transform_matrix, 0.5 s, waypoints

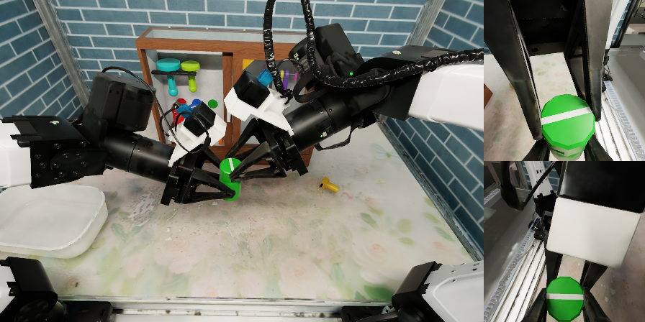R 148 -8 268, -21 85 -49, 97 25 2, 33. L 146 4 228, -6 -93 -36, -100 5 4, 34. Camera -118 -12 522, 74 -2 -68, 1 -100 3
right matrix: -0.140 0.968 -0.206 0.148 0.470 0.248 0.847 -0.008 0.871 0.022 -0.490 0.268; gripper: 0.033
left matrix: 0.015 -0.998 -0.059 0.146 -0.358 0.049 -0.933 0.004 0.934 0.035 -0.356 0.228; gripper: 0.034

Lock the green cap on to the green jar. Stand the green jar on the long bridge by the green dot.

right matrix: 0.005 1.000 0.001 0.150 0.506 -0.003 0.862 -0.009 0.862 -0.004 -0.506 0.267; gripper: 0.000
left matrix: 0.076 -0.981 0.179 0.150 -0.326 -0.194 -0.925 0.004 0.942 0.012 -0.335 0.237; gripper: 0.000
